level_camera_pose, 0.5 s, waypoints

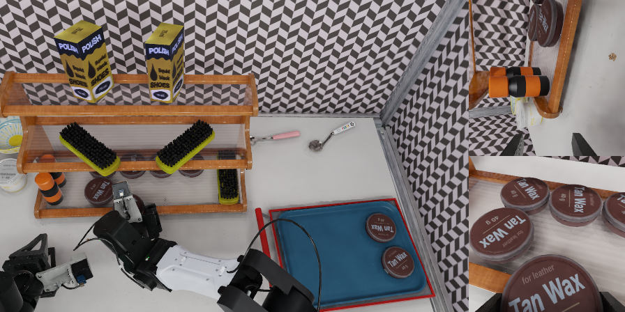R -170 845 403, -28 52 80, 94 -2 34, 71. L -320 818 303, 0 36 93, 18 92 -35, 39. Camera 895, 7 83 56, 100 -9 0
R458711351472552580594498534071 L420704326500536593518592465039

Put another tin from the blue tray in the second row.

R458714354471552581594499534093 L420704326500536593518592465040
